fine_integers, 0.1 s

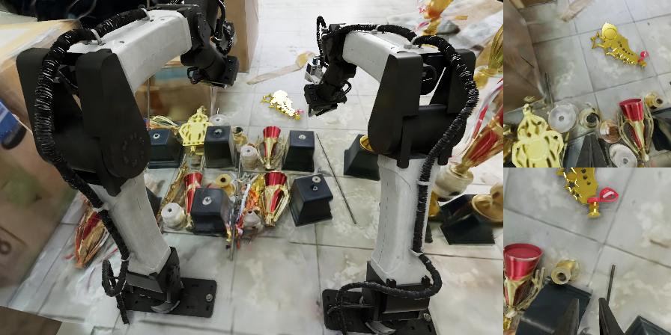R 488 -114 109, 26 18 -95, 32 -94 -9, 19. L 476 131 210, 58 -17 -79, -26 -96 1, 0. Camera -83 3 550, 62 9 -78, 9 -100 -4
48836,-11413,10851,-29309,-4603,-4404,1916,47575,13089,21007,28619,-3761,9678,0

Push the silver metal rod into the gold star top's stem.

46722,-12069,10918,-29177,-3913,-3784,1924,51030,10982,21060,27978,-4226,10708,0
